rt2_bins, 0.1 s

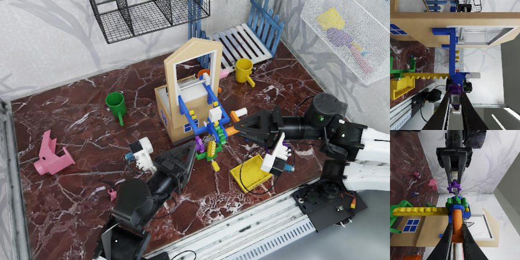R 171 -54 285, 39 92 1, -1 -1 100, 17. L 168 71 280, 51 -86 -1, 1 -1 100, 20. Camera -105 181 857, 47 -21 -86, -40 -92 0

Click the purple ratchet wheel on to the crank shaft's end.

0 128 128 128 128 128 128 255 128 128 128 128 128 128 255
